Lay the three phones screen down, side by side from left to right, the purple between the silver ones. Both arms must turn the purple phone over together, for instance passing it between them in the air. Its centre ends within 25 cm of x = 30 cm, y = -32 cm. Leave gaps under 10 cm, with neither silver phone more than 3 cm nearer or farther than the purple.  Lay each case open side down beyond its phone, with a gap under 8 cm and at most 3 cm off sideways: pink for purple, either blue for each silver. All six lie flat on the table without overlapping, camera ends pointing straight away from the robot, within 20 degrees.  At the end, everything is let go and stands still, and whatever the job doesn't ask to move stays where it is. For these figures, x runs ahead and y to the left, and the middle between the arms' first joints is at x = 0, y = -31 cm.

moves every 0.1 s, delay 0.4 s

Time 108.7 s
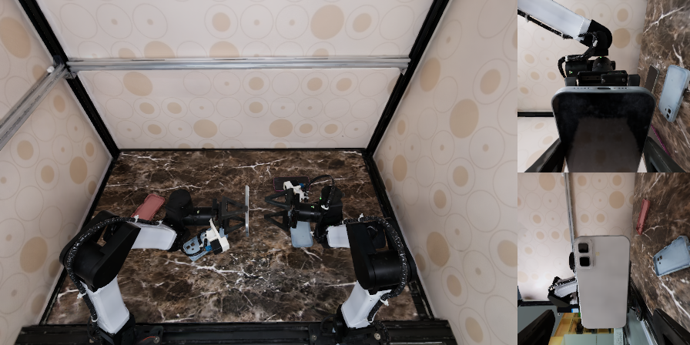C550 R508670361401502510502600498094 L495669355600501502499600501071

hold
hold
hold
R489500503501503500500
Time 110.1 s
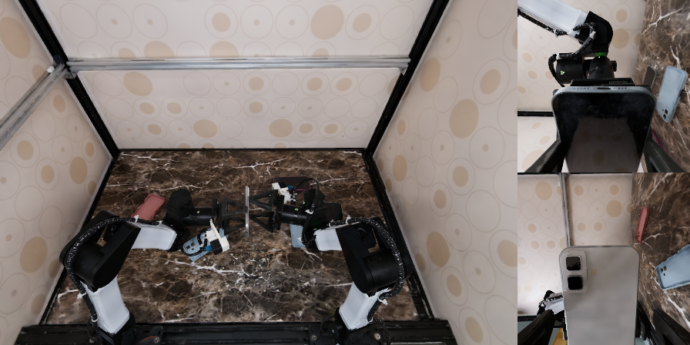C550 R496671363402504519504600497094 L495670355600501502499600499071

R497494504501504502500
R499494504501503502460
R499494502501502502460
R499495502501502502477
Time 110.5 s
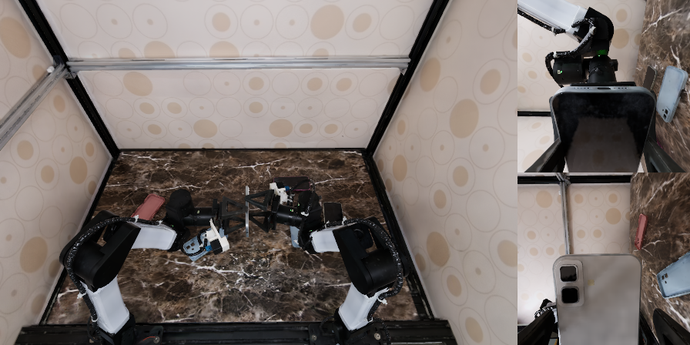C550 R493671364403505524504600497094 L495669355600501502499600499071

R500496501500502502482
R500496501500502502482
R500497501500502502482
R500497501
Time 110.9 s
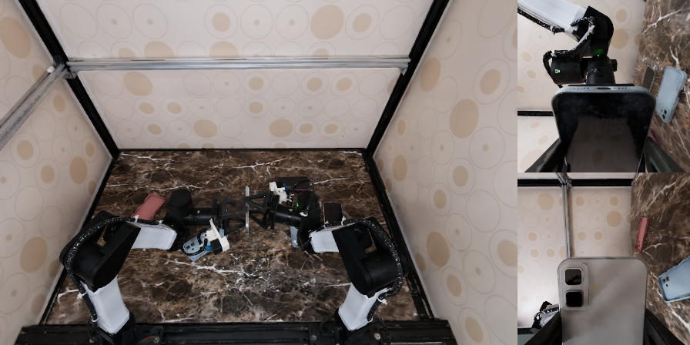C550 R492671364403504526504600498071 L495670355600502502498600498071

R500497501
R500496501 L500498500502500499525
R500496501 L500498500502500499525
R500497500 L500500500501500500519
R501499498 L499507499497500502500
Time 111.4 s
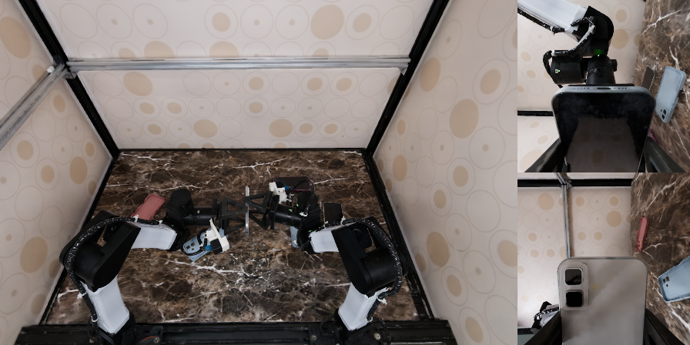C550 R492671364403504526504600497071 L495670355600502502498600498071

R500501496502497499490 L499509499495500502500
R500502496502497498490 L499509499495500502500
R504502495502498498490 L494509499495500502500
R507502495 L488508498496500502500
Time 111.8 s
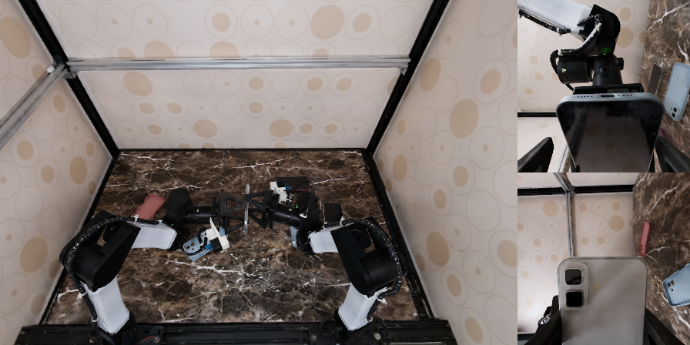C550 R492670366404502530501600496071 L495667355600499502501600503094

R516504491501498493490 L477509497492497504500
R523503489502498488490 L467508498489493505500
R532506483502499481490 L465507497486489506500
R534512477502498476490 L468509496484487507500
R532526472499497472490 L477515498480485509500
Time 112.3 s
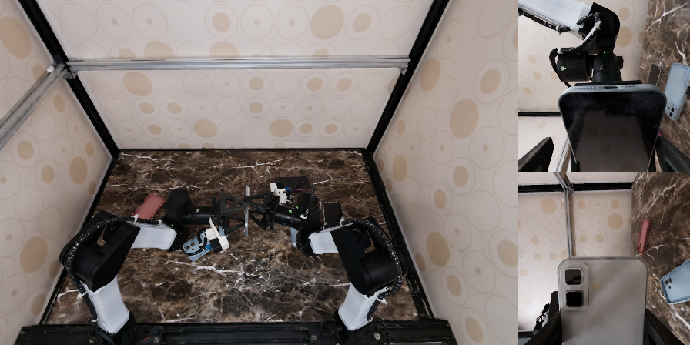C550 R493671364404504528503600496071 L494668355600500503500600501094

R529537470495497470490 L482520500478483510500
R528540470494497469490 L486523502477482510500
R529534472496497469490 L486525501475481510500
R531528473498497469490 L487526501475481510500
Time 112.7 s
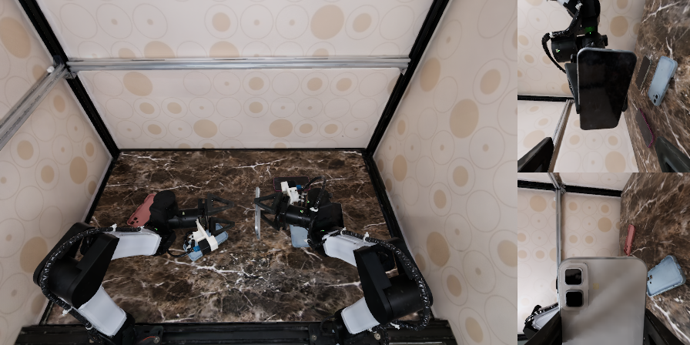C550 R502670362406517531518598502071 L484668355599506514496600491094

R531525473499498469490 L487525499475481510500
R532525472498498469490 L488525498475481510500
R533524472498498469490 L487526498475480510500
R533522473498498470490 L486525498476480510500
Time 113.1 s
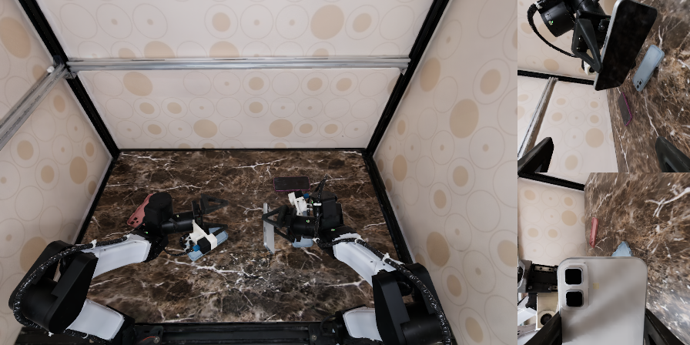C550 R510681354415544529545589500071 L480670356594517529491596473094

R533521473498498470490 L486522500477480510500
R532520472498498470490 L486518501478480509500
R532521471498498470490 L487513502479480509500
R534522470497498469490 L488511501480480508500
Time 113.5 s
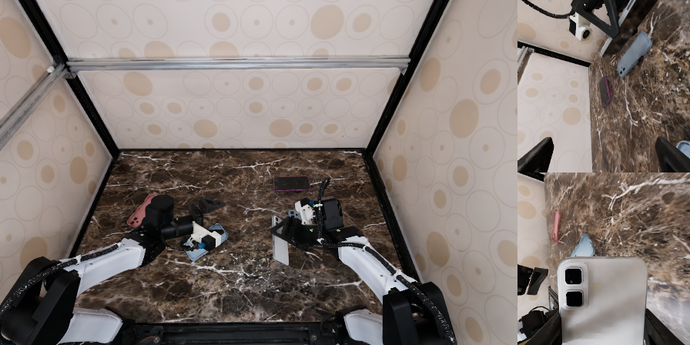C550 R519690348431566530570572500071 L477675356585533541489587452094

R536525468496499469490 L487511501480480508500
R538528466495500468490 L487511500480479508500
R539528466495501468490 L486511500480479508500
R535527471496501468490 L487511499480479508500
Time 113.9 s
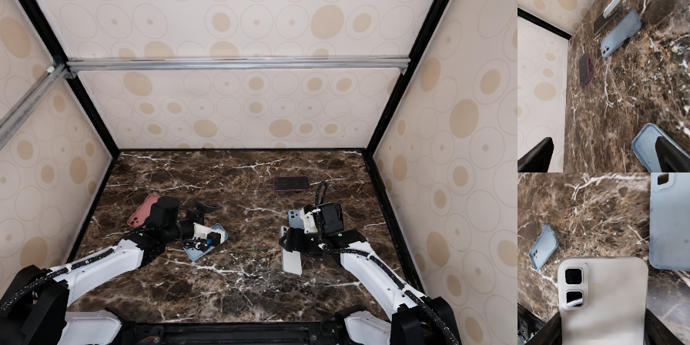C550 R528695343452582532587550502071 L473681356573550547492574433094

R532525476496502468490 L486514499480479509500
R527526482496503475490 L486517498479480509500
R524528486496505481490 L486518497479480510500
R520529489496505488490 L486517497479480509500
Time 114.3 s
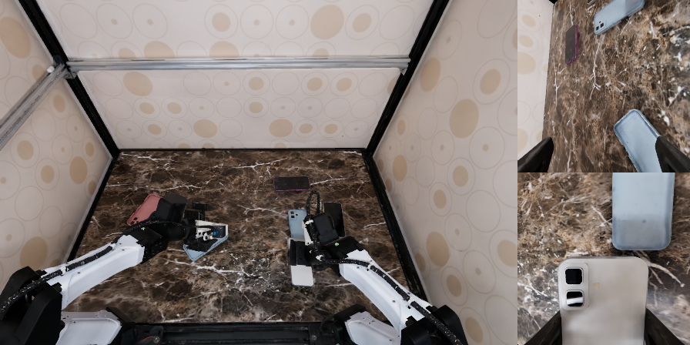C550 R535702336476592532597524505071 L470683357559564549500561421094

R513526493498504492490 L487515496479480509500
R509520496499503495490 L486515495479480509500
R507515497499502496490 L486515494479480510500
R507508496499502497490 L486516493479480510500
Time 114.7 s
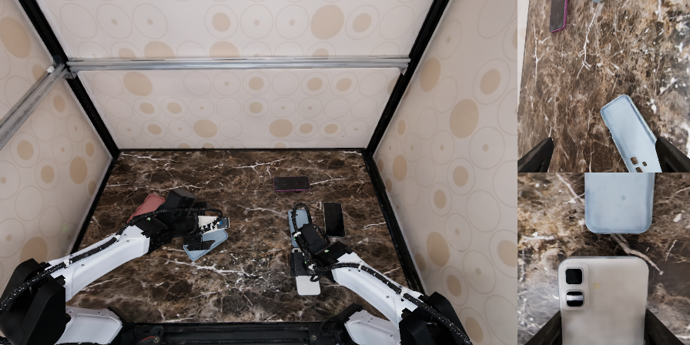C550 R540710332495595530600503506071 L467687357544577546511546412094

R507505495498502497490 L486516492479480510500
R508503493497502497490 L485516491479480510500
R509503492496502496490 L485515490479480510500
R509504491496502496490 L484515490478480510500
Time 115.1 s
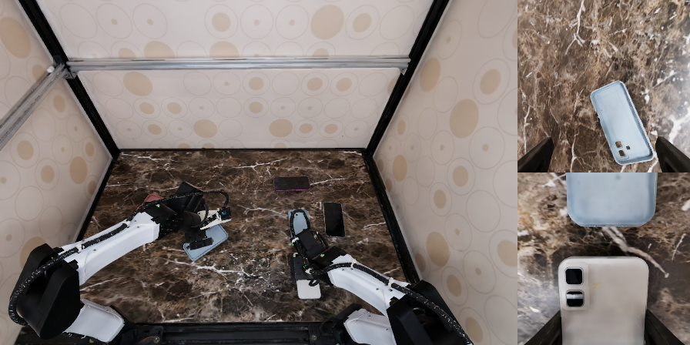C550 R541716332498595531600501504071 L463690358529588537525530408094

R509504491496502496490 L484515489478480511500
R509504491496502496524 L485516489478480511500
R508504491496501496524 L484517489478480511500
R506491493497501497519 L485520489482484509500
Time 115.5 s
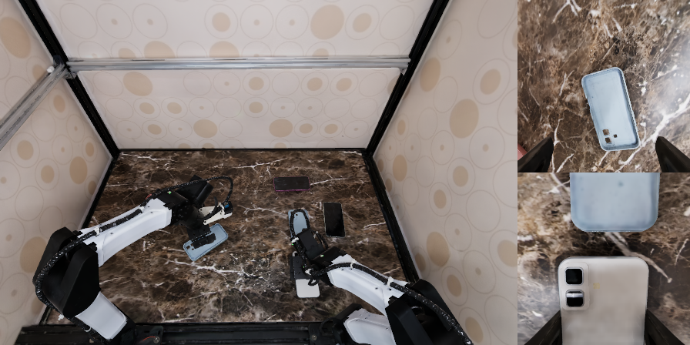C550 R540716333497595532600502504071 L461693358516596524540516410094

R504480494497500498500 L486520488487488507500
R502477498 L489516488491493505500
R498473502 L491512490493495503500
R499477500 L491512491494497503500
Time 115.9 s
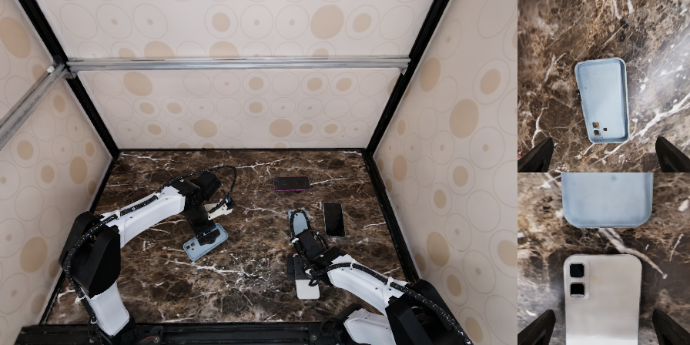C550 R542717332500595531600499503093 L459697358505599510554505416094

R499478499 L491513491494498503500
R499479500 L492513490494498503500
R499481501 L492513491494498503500
R499484501 L492513491494498503500
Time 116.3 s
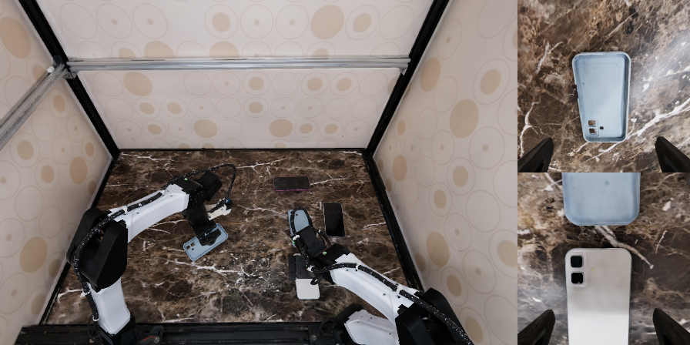C550 R543711331501596529600498503094 L458700358503600506559503420094

R499484501 L492513491494498503500
R498484502 L492513491494498503500
R497483503 L492513491494498503500
R497486503 L492513491494498503500
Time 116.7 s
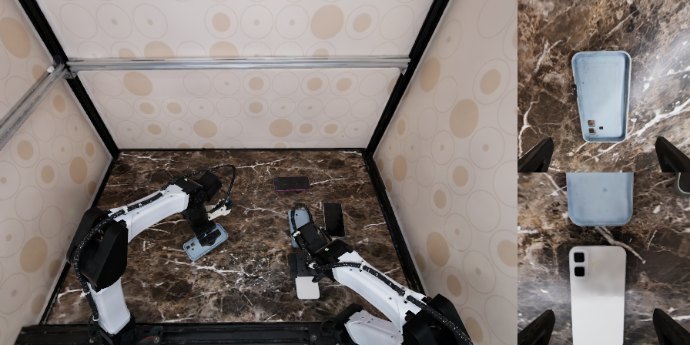C550 R543707331502596528600497503094 L458700357503600505560503420094

R497489503 L492513491494498503500
R498491502 L493510493495499503500
R497491503 L496505495497499501500
R497491504 L498501496
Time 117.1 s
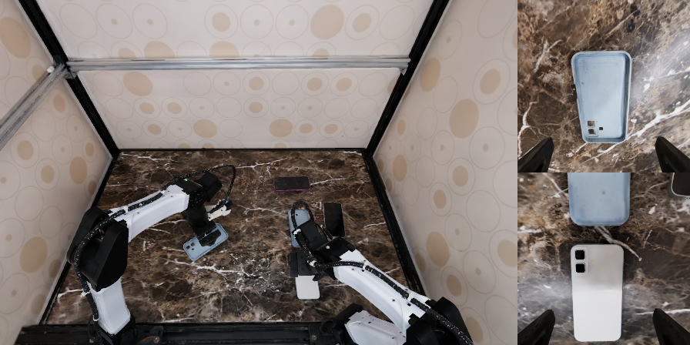C550 R543704330502596528600497503094 L458701357502600505560502420094

R497491504503500502500 L499500497
R497493504 L500499498
R498496502 L500498499
R499498501
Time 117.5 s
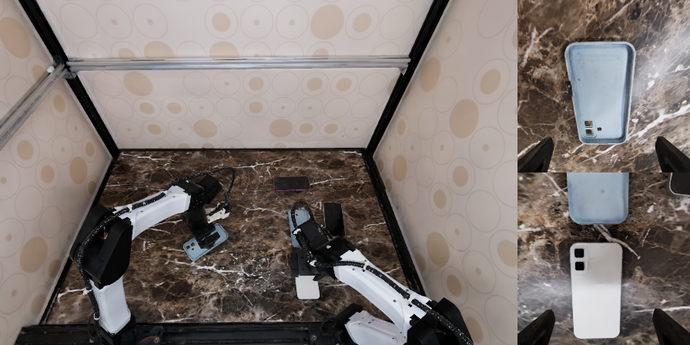C550 R544704330503596527600496503094 L456704356500600501561501421094

hold
hold
hold
hold
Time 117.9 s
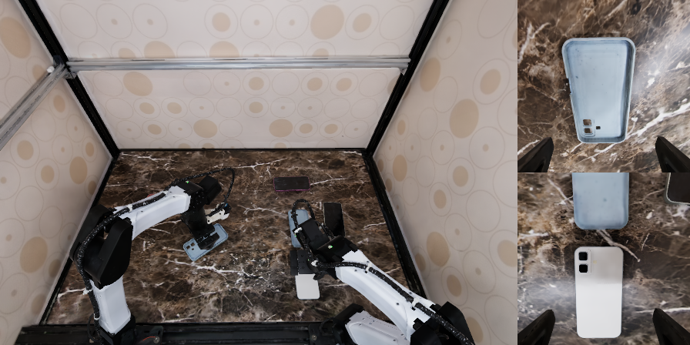C550 R543702331501596529600498503094 L456704355500600500561500421094

L497509498
L494517497500499500500
L494517498
L497514503503499499500
L501513505504499498500
L500515504503499499500
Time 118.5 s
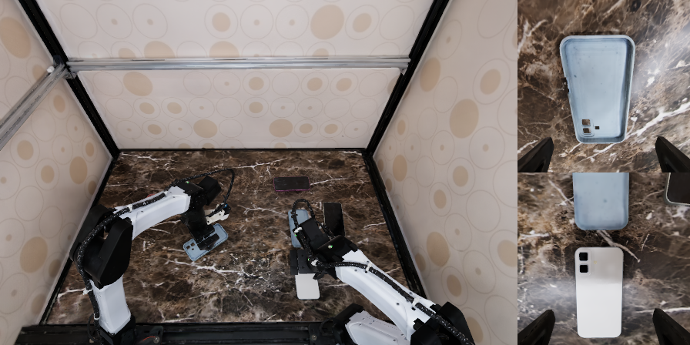C550 R543702331501596529600498503094 L455706354499600499561499421094

L501511505503499499500
L502510507503499499500
L502511506
L501513504
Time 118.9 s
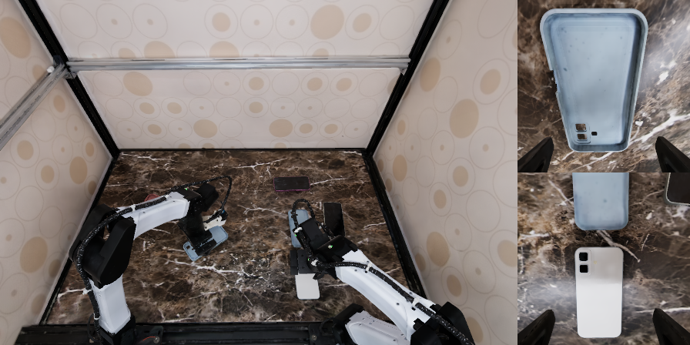C550 R543702331501596529600498503094 L453711352499600498562499422094

L501514503
L500515503
L501513503
L501510503
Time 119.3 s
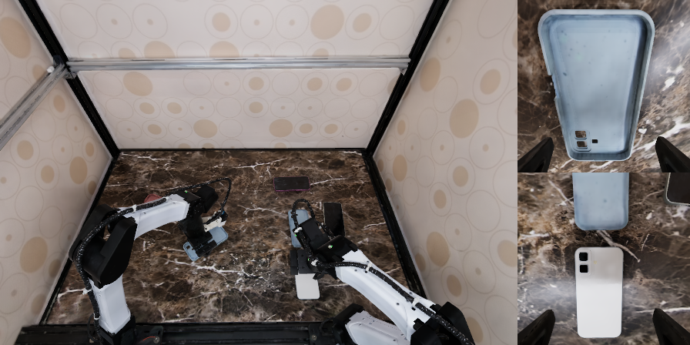C550 R543702331501596529600498503094 L453713353500600500563500422094

L501508503
L500507503
L500507502
L500507502
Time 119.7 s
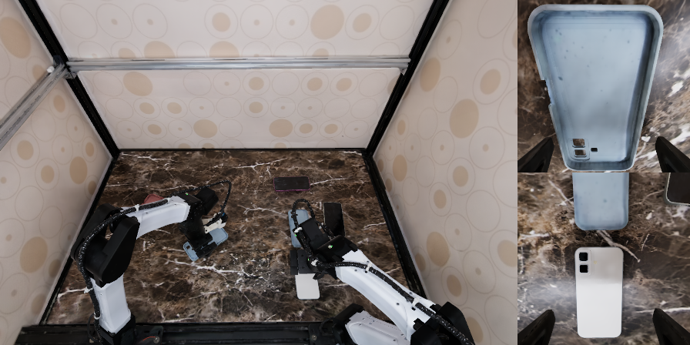C550 R543702331501596529600498503094 L453715353500600500563500422094

L500507501
L499506501
L499503501
hold
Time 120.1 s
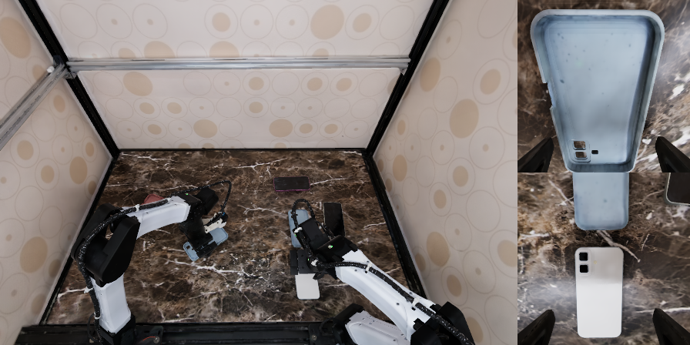C550 R543702331501596529600498503094 L453716353500600500563500422094

hold
hold
hold
L499500500500500500462
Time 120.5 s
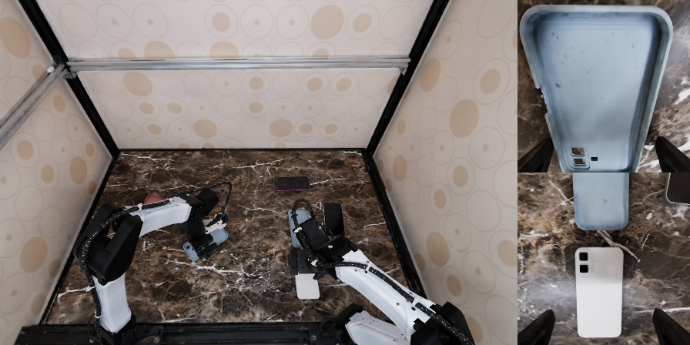C550 R543702331501596529600498503094 L453717353500600500563500422094

L500500500500500500462
L500500500500500500480
L500500500500500500483
L500500500500500500483
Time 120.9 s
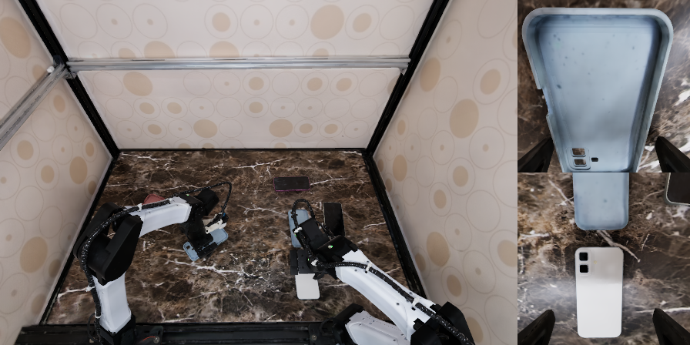C550 R543702331501596529600498503094 L453717353500600500563500422086

L500500500500500500483
R497499501500500505500 L500491500
R494497502500499511500 L500482500
R488492504500499518500 L501467500502502499490
R483489506501497522500 L502453501505503498490
R481491505501495519500 L503451503507504497490
R477489506501494521500 L507449504513508495490
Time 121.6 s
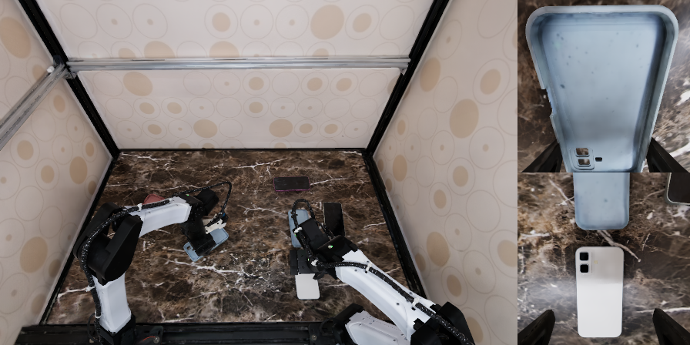C550 R543702331500596529600500502094 L453717353500600500563500423074

R474486507501494523500 L509451503517513495490
R471482510501494526500 L511460502520516494490
R469478511501492528500 L514469501522518493490
R467475512502492528500 L516477503524518493490
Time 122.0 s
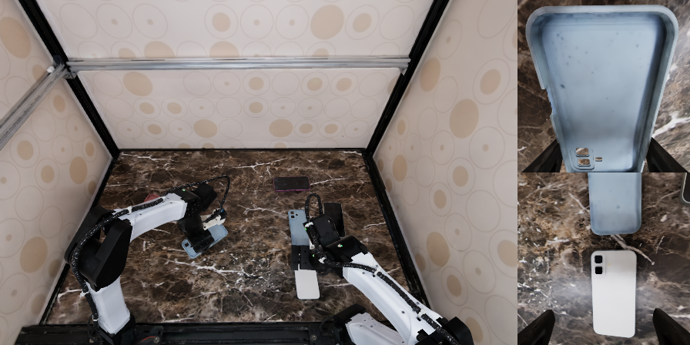C550 R540699332484594529599517501094 L453708353501600503563501422074

R466475512501491528500 L518478508525519493490
R466475511501491528500 L521475512527519491490
R467474512500491528500 L522472514529519490490
R468472512500491527500 L523471514530519490490
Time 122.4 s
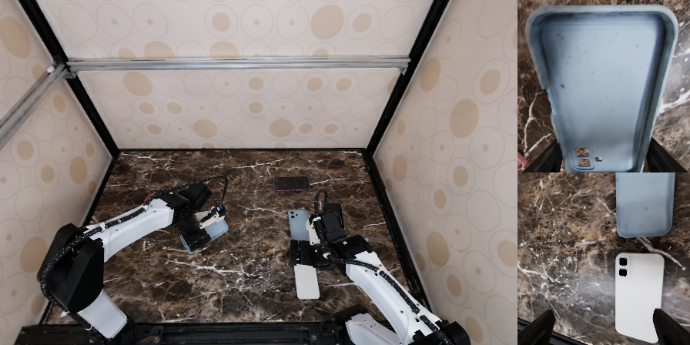C550 R534695334464589527593537501094 L454699352507598518554511416074

R468471512499491527500 L524470514530519490490
R468470512498492527500 L526468516530519489490
R469471511497493527500 L526466516531519489490
R470470511496493527500 L527464515531519488490
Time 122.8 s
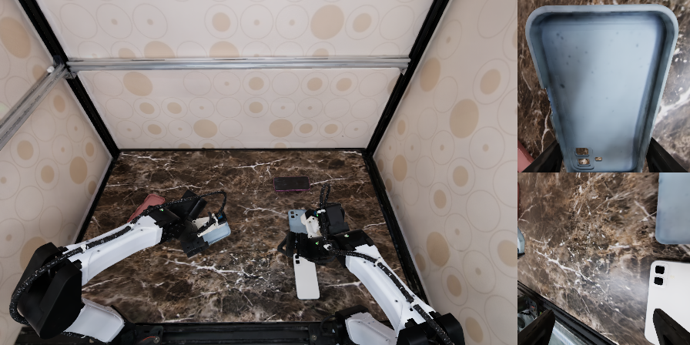C550 R526691337443579522582558503094 L457696351516592534541525412074

R471469511496493526500 L528462514532519488490
R472469511495493526500 L529459514532520487490
R473468510495494525500 L531458512532520486490
R473469509493494525500 L531455511532521486490
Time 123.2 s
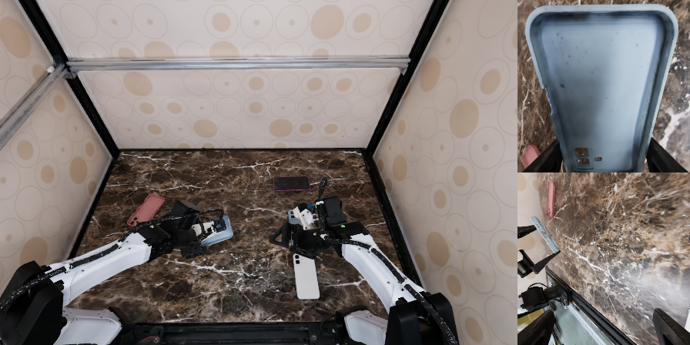C550 R518685339427566514567574503094 L459694352528582549529542414074

R473468509493494524500 L531453511533521485490
R473468509492493524500 L530451510534521485490
R473467508491493524500 L529450509534521485490
R474467508490494523500 L527447509535520484490
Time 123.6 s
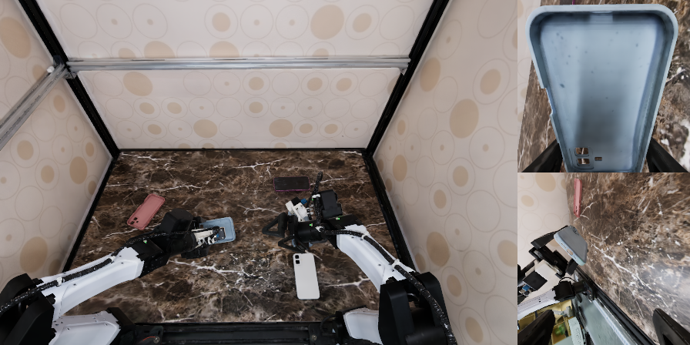C550 R511680343415552508552586498094 L463691353541569560519558421074

R476468507491494522500 L526446509534520484490
R483474504494495517500 L523451507529516487490
R486480500493495516500 L522453505528516487490
R487486496492495514500 L520453503528516487490
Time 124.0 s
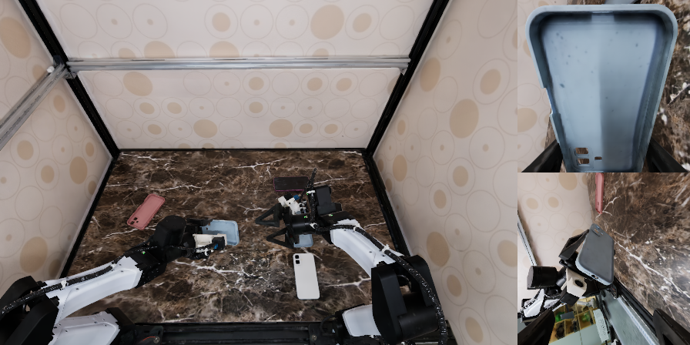C550 R504674346407536501535593488094 L468688353556553564510572431074

R488491494492495512500 L517457502526515488490
R489492494495495509500 L516458500525514489490
R491492494498496507500 L516457499526514489490
R492494493500497506500 L514459498526514489490
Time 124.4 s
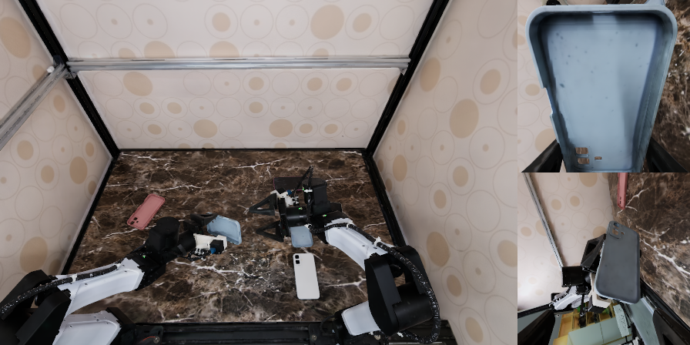C550 R498667349402521498521596480094 L472683355568536564508583445074

R494498492500497504500 L511463498523512490490
R495501493501497503500 L510462497523512490490
R495502494501498502500 L510462496524512490490
R496503495 L508465496521510491490
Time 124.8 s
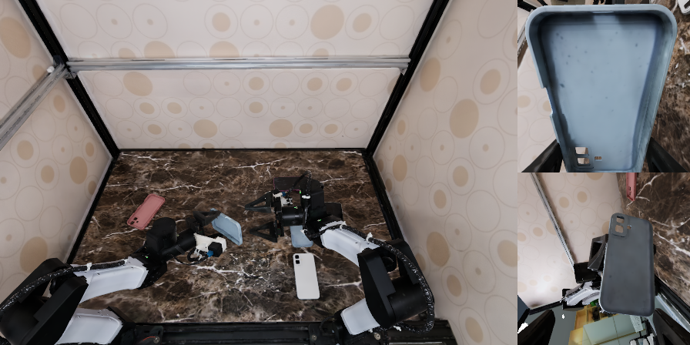C550 R495665349401513495514595474094 L475680356576524560507589455074

R498504496 L507468495517508493490
R500505497 L506468495515506493490
R501505498 L504471496513504494490
R501506498 L503475497511503495490
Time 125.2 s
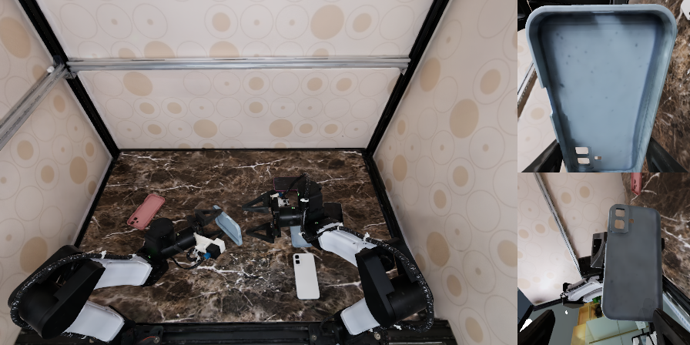C550 R493664347401511493512595473094 L477678356582514556508593465074

R501505498 L503478497510503496490
R501502498 L502481497508503496490
L502484498506502497490
L501489500504501498490
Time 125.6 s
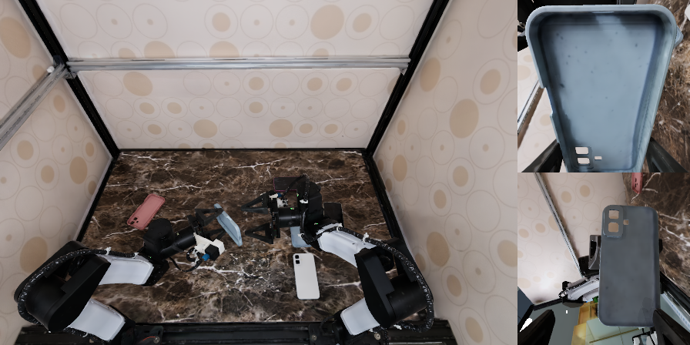C550 R492664347401511493512595473094 L478675356584508553510595470074

L500493500
L500495501
L500496501
L500497501
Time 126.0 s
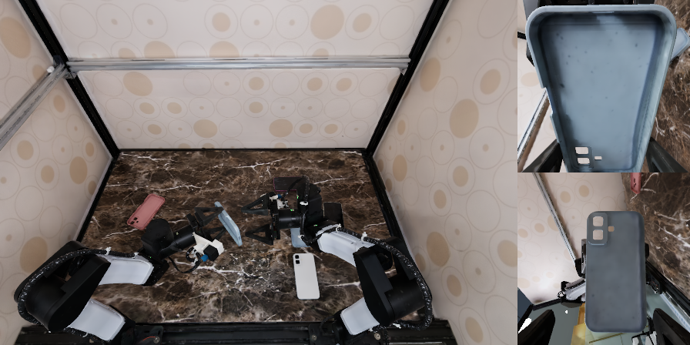C550 R492665347401510493512596473094 L478672355586503551512596475074

L500499501
hold
hold
hold
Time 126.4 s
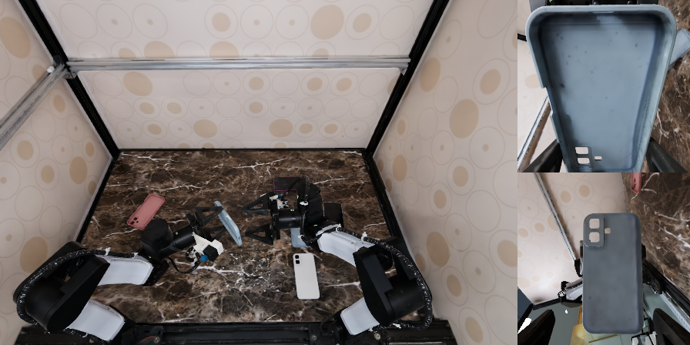C550 R492665347401510493512596473094 L478671354586501551512597477074

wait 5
R492502499501502499500
R483503498501504497500
R477504498502505496500
R476504500503507496500
R482503504503508497500
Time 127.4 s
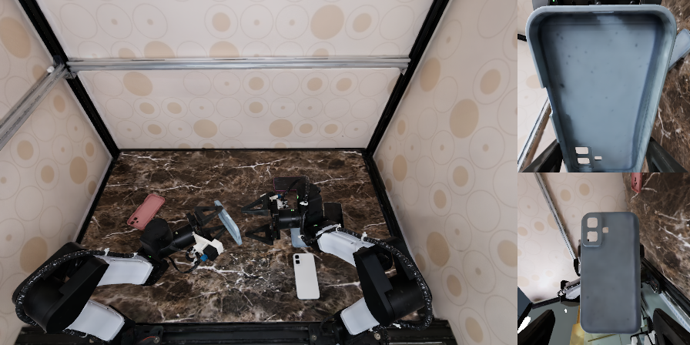C550 R492665346401510493512596474094 L478670354586501551512597477074

R487502506502508497500
R490501507502507498500
R491500506502506498500
R491500504502505499500
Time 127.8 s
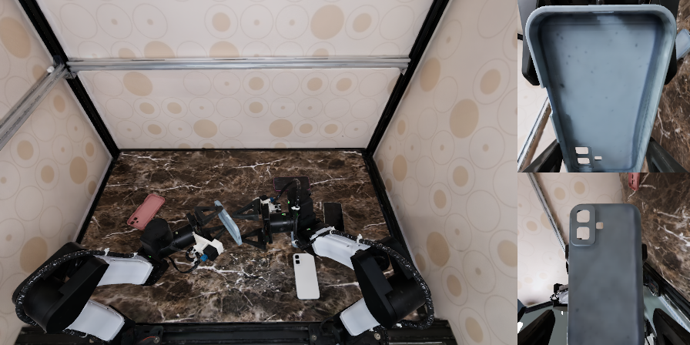C550 R486667343401514493515596475094 L478670354586501551512597477074

R492500504502505499500
R494499504501504499500
R496498505501504500500
R497498504501503500462
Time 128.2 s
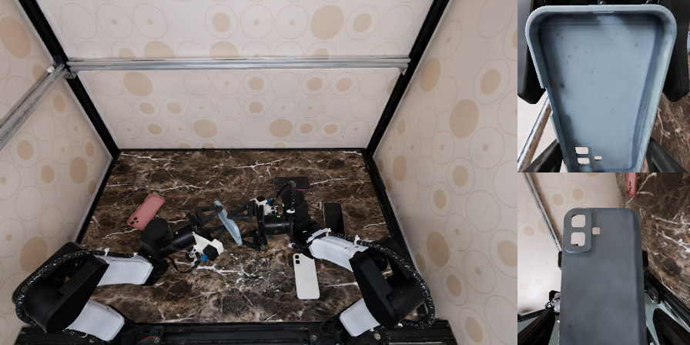C550 R483668343401516497516596476094 L478670354586501551512597477074

R498498504501503500462
R498497503501502500480
R498498503501502500483
R498498502501502500483
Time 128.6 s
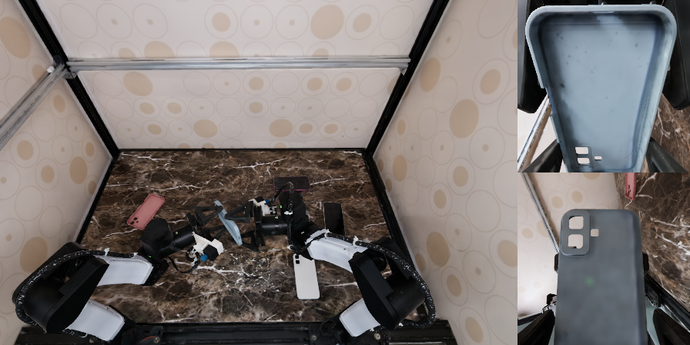C550 R482668344401517499517596476085 L478670354586501551512597477074

R498498502501502500483
R498498502
R498498502
R499498502 L501500500500500500522
R499498502 L501500500500500500522
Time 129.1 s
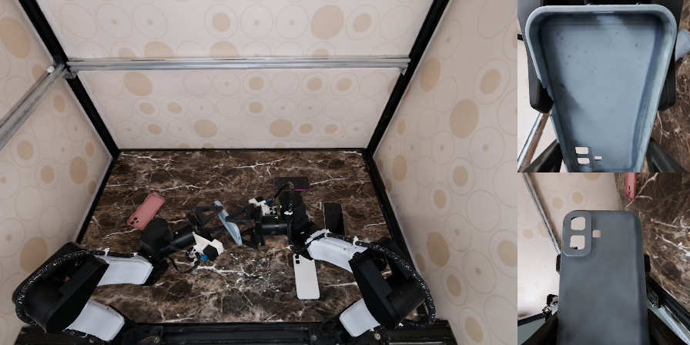C550 R481668344401517500517596476074 L478670354586502551512597477074

R500498501 L501500500500500500517
R501497500
R501497499
R501497499
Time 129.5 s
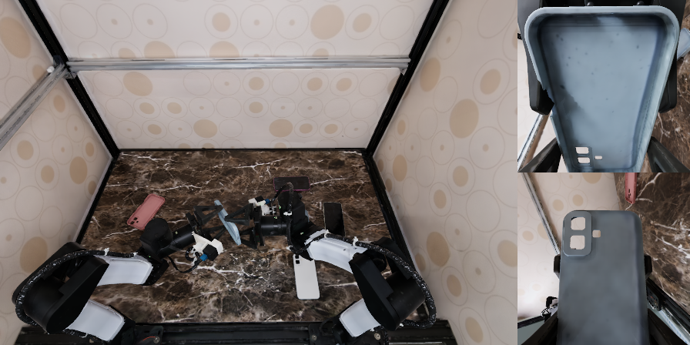C550 R481668344402518502517596476074 L478670355586501551512597477086

R507497499 L495500497
R512496498 L490501494
R521498498502499496490 L478502490496496500500
R528503499504500490490 L466504486491493500500
R526514500506500482490 L459509490484489501500
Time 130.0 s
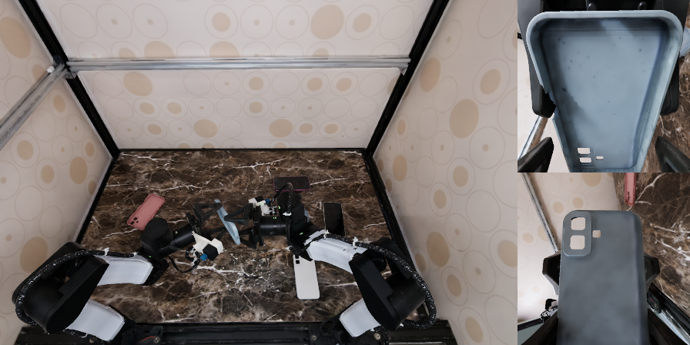C550 R481668344402518503517596476074 L478670355586501552512597477094

R520523503508500477490 L457516497478486502500
R510530506509501473490 L461528505473484503500
R506538508509503471490 L465538509469484503500
R503541510510504470490 L467541512467483503500
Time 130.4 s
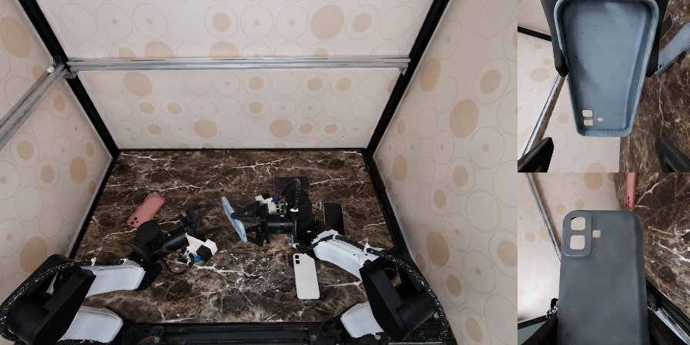C550 R487666345402521505519596480074 L471668353583500556515596477094

R501543511510503469490 L467535514469482502500
R501544513510504469490 L467524515472482501500
R502543515510505469490 L467521514473482501500
R503541515511505469490 L467522513473482501500
